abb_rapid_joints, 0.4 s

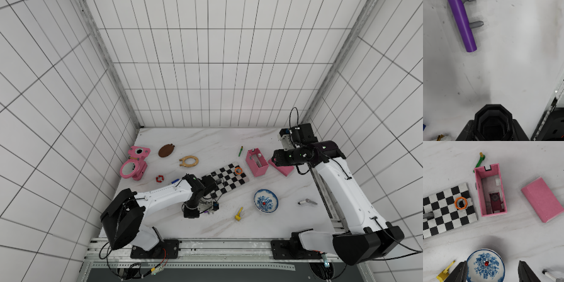R joints 12 76 85 -69 -3 6, 300 -233 262, 47 15 -87, 14 -99 -10, 51. L joints -50 84 53 -66 -2 38, 137 153 65, -6 12 -99, -100 -4 5, 34. Camera -119 57 882, 64 1 -76, 0 -100 0
T_ROB_R: MoveAbsJ [11.8,75.7,84.7,-69.3,-2.7,6.1], vmax, fine, tool0;
T_ROB_R: g_MoveTo 50.8;
T_ROB_L: MoveAbsJ [-49.8,84.5,53.0,-65.8,-2.5,37.6], vmax, fine, tool0;
T_ROB_L: g_MoveTo 33.7;

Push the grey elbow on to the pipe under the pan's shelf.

T_ROB_R: MoveAbsJ [29.6,64.9,71.6,-53.5,6.6,29.3], vmax, fine, tool0;
T_ROB_R: g_MoveTo 49.7;
T_ROB_L: MoveAbsJ [-43.1,88.1,63.0,-73.9,6.2,33.4], vmax, fine, tool0;
T_ROB_L: g_MoveTo 0.0;
